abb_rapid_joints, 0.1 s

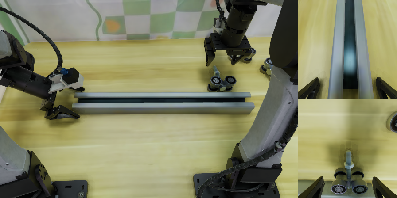R joints -5 110 84 -65 0 -6, 355 -261 71, -1 0 -100, 1 -100 0, 79. L joints 15 106 54 -54 43 114, 256 180 24, -3 -72 -70, -100 3 1, 93. Camera -87 -3 554, 54 -4 -84, -5 -100 2
T_ROB_R: MoveAbsJ [-4.9,110.3,84.5,-64.8,0.0,-5.7], vmax, fine, tool0;
T_ROB_R: g_MoveTo 78.5;
T_ROB_L: MoveAbsJ [15.2,106.4,53.6,-54.1,43.3,113.6], vmax, fine, tool0;
T_ROB_L: g_MoveTo 93.2;

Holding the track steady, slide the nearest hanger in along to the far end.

T_ROB_R: MoveAbsJ [-4.9,110.1,84.3,-64.5,-0.2,-5.7], vmax, fine, tool0;
T_ROB_R: g_MoveTo 77.6;
T_ROB_L: MoveAbsJ [15.2,106.4,53.6,-54.2,43.3,113.6], vmax, fine, tool0;
